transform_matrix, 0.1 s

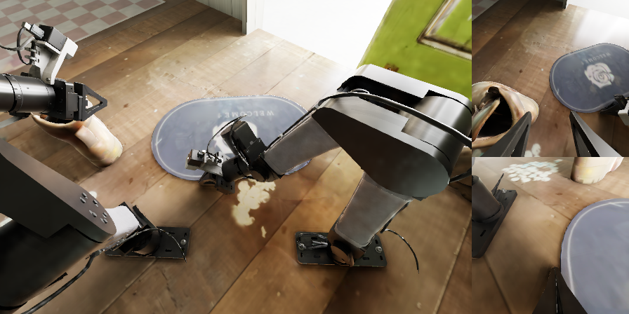R 160 113 13, -7 80 -59, 100 7 -3, 0. L 244 333 238, 67 -20 -71, -28 -96 1, 58. Camera -81 -4 546, 52 5 -85, 4 -100 -3
right matrix: -0.017 0.997 -0.069 0.160 0.594 0.066 0.802 0.113 0.804 -0.028 -0.594 0.013; gripper: 0.000
left matrix: 0.687 -0.276 0.672 0.244 -0.189 -0.961 -0.202 0.333 0.701 0.012 -0.713 0.238; gripper: 0.058

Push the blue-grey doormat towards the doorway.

right matrix: -0.004 1.000 -0.014 0.191 0.629 0.013 0.777 0.107 0.777 -0.006 -0.629 0.008
left matrix: 0.687 -0.276 0.672 0.244 -0.189 -0.961 -0.202 0.333 0.702 0.012 -0.712 0.239
